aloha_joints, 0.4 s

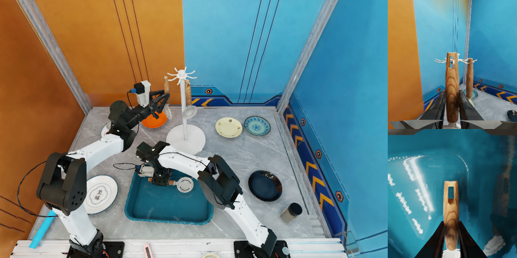R joints 55 133 112 -66 1 -25, 268 75 40, 5 4 -100, 98 -17 4, 23. L joints -18 104 73 48 32 -10, 478 54 357, 61 -75 24, -78 -63 1, 23. Camera -124 -54 868, 64 0 -77, -1 -100 0
[-0.318, 1.824, 1.265, 0.836, 0.553, -0.167, 0.26, 0.955, 2.319, 1.954, -1.144, 0.010, -0.438, 0.25]

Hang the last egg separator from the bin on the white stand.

[-0.318, 1.848, 1.301, 0.824, 0.552, -0.167, 0.19, 0.955, 2.289, 1.969, -1.180, 0.010, -0.438, 0.20]
